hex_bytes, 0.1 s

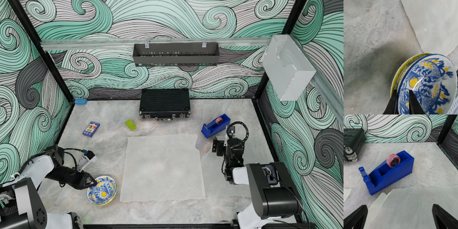R 248 803 518, 9 41 91, 100 -4 -8, 93. L -349 823 322, 52 85 8, 78 -43 -45, 18. Camera 896, -1 76 65, 100 1 0

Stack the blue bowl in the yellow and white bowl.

80080080080080080000080D80078780F80B7E7CD9
